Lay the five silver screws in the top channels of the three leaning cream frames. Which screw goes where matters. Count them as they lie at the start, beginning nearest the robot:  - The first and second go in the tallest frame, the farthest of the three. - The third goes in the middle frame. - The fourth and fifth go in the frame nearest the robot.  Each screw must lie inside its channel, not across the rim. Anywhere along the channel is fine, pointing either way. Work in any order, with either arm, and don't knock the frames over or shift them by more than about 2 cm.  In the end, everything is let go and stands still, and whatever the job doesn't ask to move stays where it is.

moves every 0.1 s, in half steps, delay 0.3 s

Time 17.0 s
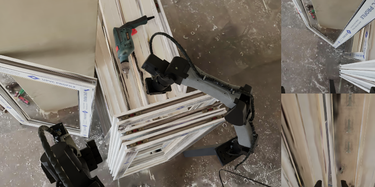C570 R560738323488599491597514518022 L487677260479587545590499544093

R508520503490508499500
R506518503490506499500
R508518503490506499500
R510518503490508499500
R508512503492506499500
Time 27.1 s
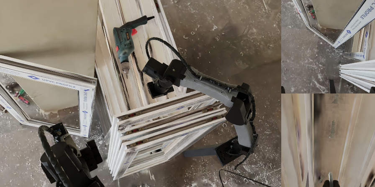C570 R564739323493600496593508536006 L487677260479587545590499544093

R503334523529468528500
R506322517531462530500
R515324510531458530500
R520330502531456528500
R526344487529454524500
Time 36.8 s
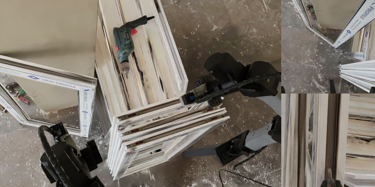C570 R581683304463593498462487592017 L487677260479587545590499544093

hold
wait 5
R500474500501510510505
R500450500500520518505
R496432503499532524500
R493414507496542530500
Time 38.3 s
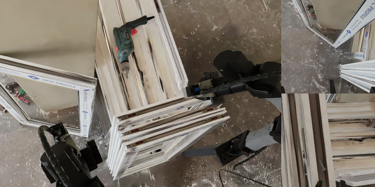C570 R579675306453588504484487598020 L487677260479587545590499544093

R446502562484558516500
R444526568482558512500
R443536570481558510500
R448544566481558508500
R450550563481556508500
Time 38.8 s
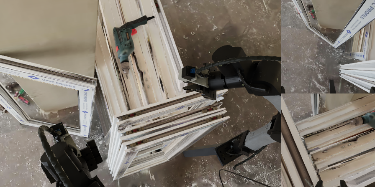C570 R572676314450586512516495599020 L487677260479587545590499544093

R462536548487544507500
R464542544487542505500
R467552542486542502500
R471550539486536502500
R471564537484538500500
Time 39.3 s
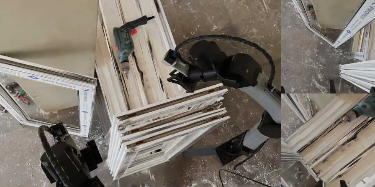C570 R564686322454587516542505591020 L487677260479587545590499544093

R471570537482540500500
R474562531486536500500
R474570529484538498500
R477576527482538496500
R479570526484536496500
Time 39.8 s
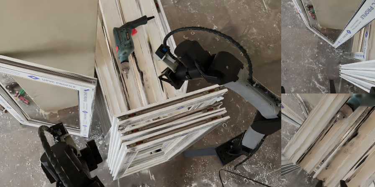C570 R559699328460590516561514578020 L487677260479587545590499544093

R483578522483536494500
R487582521483538494500
R490574519485534494500
R496584516483536492500
R500588514481536490500
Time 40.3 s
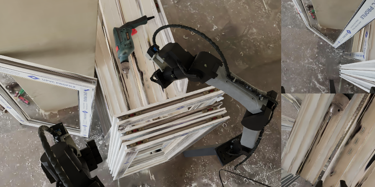C570 R556712330466593512574518565020 L487677260479587545590499544093

R503582512483534488500
R508584513484534486500
R513582510484534486500
R517574510486532486500
R515554508489524491500
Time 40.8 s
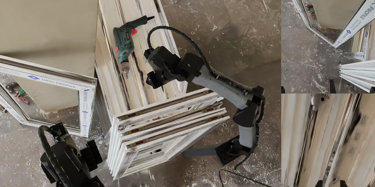C570 R557728332476597507586518548020 L487677260479587545590499544093

R515546508491520491500
R515540506491518491500
R515542506491518491500
R516542504491516489500
R516538502493514489500
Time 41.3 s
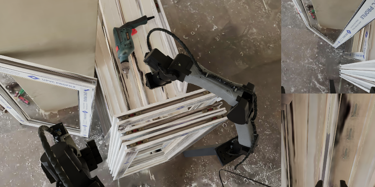C570 R559737333482598503592515536020 L487677260479587545590499544093

R514534502493512491500
R514530502495512491500
R514530502493512491500
R516534502493512491500
R514530500495510491500
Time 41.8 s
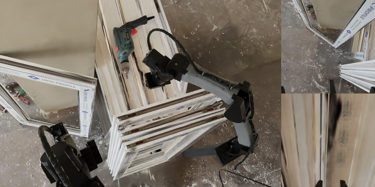C570 R561741334485599502595514529020 L487677260479587545590499544093

R512522499495508493500
R508516499497506494500
R506514499497504494500
R506514499497504496500
R506512499497504496500
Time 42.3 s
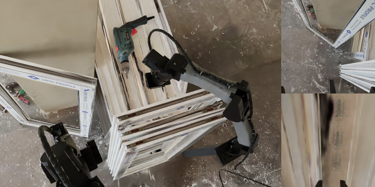C570 R562744334487599500596512526020 L487677260479587545590499544093

R506510499498504496500
R506510501498504496500
R506510501498504496500
R506510499498504496500
R506510499498504496500
R506510499498504496500
R506510501498504496500
R506510501498504496500
R506510499498504496500
R506510501
R506520499498504496500
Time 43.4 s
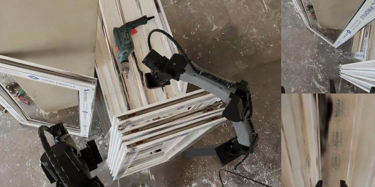C570 R562744334488599500596512526020 L487677260479587545590499544093

R508532499498506496500
R508530499498506496500
R504530500498506496500
R500526504
R502530502
R504528500
R504526500500506498500
